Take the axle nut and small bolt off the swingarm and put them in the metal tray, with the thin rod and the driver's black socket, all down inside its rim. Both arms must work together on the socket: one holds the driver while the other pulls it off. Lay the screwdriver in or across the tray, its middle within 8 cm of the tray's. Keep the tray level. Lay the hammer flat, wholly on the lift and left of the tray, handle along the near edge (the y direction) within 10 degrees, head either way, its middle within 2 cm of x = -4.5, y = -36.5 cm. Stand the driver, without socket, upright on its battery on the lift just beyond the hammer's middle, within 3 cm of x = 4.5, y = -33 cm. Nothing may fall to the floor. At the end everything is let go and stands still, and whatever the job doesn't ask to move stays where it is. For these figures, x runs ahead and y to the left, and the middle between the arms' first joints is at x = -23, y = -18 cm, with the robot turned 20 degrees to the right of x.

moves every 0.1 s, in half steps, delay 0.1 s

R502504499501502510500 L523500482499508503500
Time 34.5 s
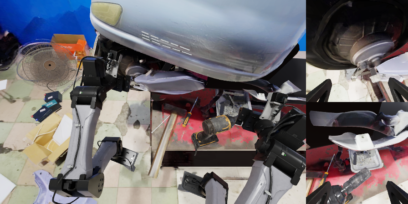C560 R599626315528556578594500466092 L468625359526555579595502468092

R503508497502504520500 L546500462498514507500
R501510497504504526500 L556500452496516508500
R499508498506504530500 L555498442496514508500
R494508500505502534500 L548498440497510509500
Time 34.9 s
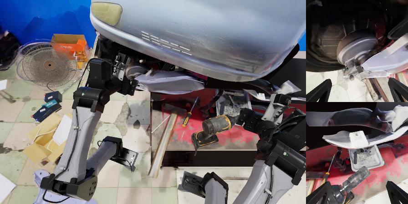C560 R601627314527558577593506463092 L476626355532557575591504458092

R494506500506502538500 L551496439497512509500
R489498499507500529500 L529492455498504507500
R489492499509500528500 L526488458500502506500
R487488500512500530500 L531486454500502506500
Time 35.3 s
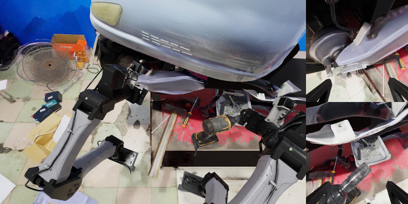C560 R602631314520562576589520459092 L487628346538561569584507447092

R492490501511502534500 L547486445500508506500
R491490503509500528500 L525486462
R488490502509500528500 L522488465503500508500
R490490501510500530500 L528492463504504511500
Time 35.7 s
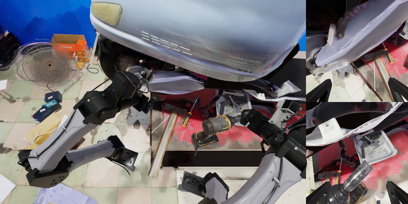C560 R602633313514563577584533457092 L496627337544563565578510438092

R491490499511502534500 L548494453505512515500
R492490501509500528500 L530494469504504513500
R488490502510500530500 L527494472506502513500
R488490502511500532500 L532492468506506513500
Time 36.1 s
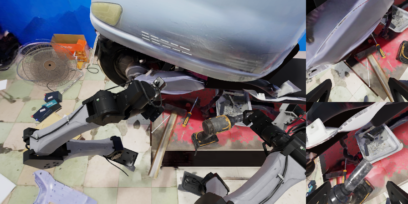C560 R603634313508563578578545456092 L505628329546566560569516430092

R492490501510502537500 L548492455506514513500
R490488501509500528500 L532490468507508508500
R488488502510500530500 L534492474508506510500
R487488500511500532500 L539492472508508510500
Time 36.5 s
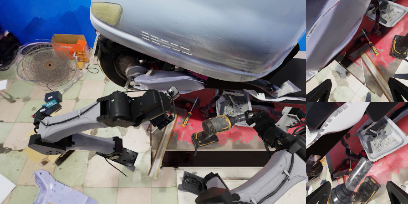C560 R604636312502562579569556454092 L514629321547569556560521423092

R491492499510502537500 L558492464506514513500
R490490501510500530500 L542494475506510511500
R488488502510500530500 L544494479508508510500
R487486500511500532500 L552492479509508510500
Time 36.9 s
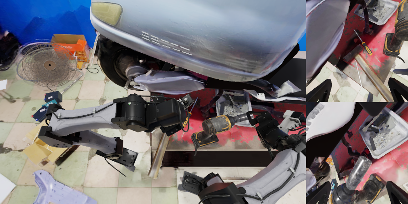C560 R604637312496560580560565454092 L523631315547571552551526418092

R491490499511502539500 L567494472510512511500
R489488499511502532500 L551496481509508510500
R488488502511502532500 L552494485509506508500
R487486500511502534500 L561488486511508507500
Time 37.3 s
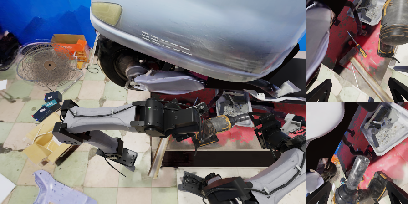C560 R605638311490558581549573453092 L533632311546573550544530415092

R489492499511502541500 L578490481511512509500
R489492499509502535500 L558496485511510509500
R488490502511502534500 L559496487511510509500
R487488500511502534500 L563492486513510508500
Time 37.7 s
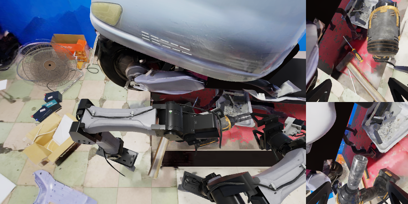C560 R606640311485555582538580454092 L544633308545575549538534414092

R489492499511502539500 L571490485513512508500
R489492499509502533500 L549498490511510509500
R487488500510502530500 L535498493509508510500
R485486501511502526500 L532494494509508508500
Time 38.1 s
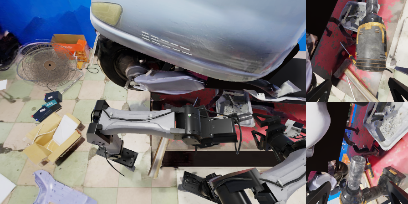C560 R606641311481551584528585454092 L554634305545575549533537413092

R487488500509502528500 L533492491509508508500
R487490500509500527500 L527502491509508510500
R487492500506500525500 L520504491508506512500
R487490500508500523500 L515502493508506510500
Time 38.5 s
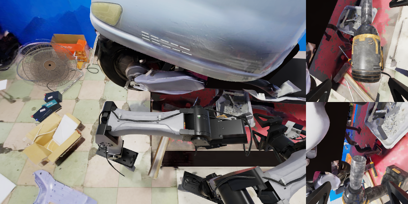C560 R606641311479549585522587455092 L560633304546574548530538413092

R487488500507500521500 L513500496508504510500
R487486500509500520500 L509502495508504510500
R487488500507500521500 L511502494508506510500
R489486499509502520500 L509504495508506510500
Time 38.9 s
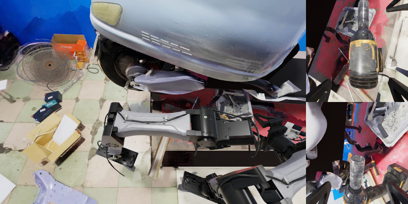C560 R606641311477548585518588456092 L563633304546575548529539413092

R489486499508500518500 L505504496507504508500
R488486502508500516500 L501502497507502508500
R488488502507500515500 L497502497506502506500
R488486502507500515500 L497500497506502506500
